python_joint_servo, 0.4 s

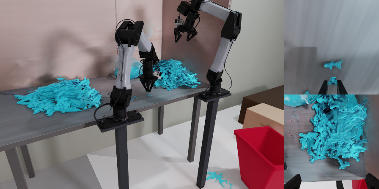R joints 15 77 97 -84 7 14, 272 -258 312, 44 -1 -90, -1 -100 0, 95. L joints -53 107 69 -48 0 20, 208 32 42, 5 -7 -100, -96 -29 -3, 15. Camera -767 620 505, 80 -45 -40, -49 -87 0
right.servo_j([0.269, 1.347, 1.693, -1.472, 0.122, 0.248])
right.gripper.move(0.095)
left.servo_j([-0.923, 1.868, 1.207, -0.831, 0.004, 0.346])
left.gripper.move(0.015)

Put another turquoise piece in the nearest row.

left.servo_j([-0.881, 1.754, 1.115, -0.845, 0.000, 0.411])
left.gripper.move(0.013)
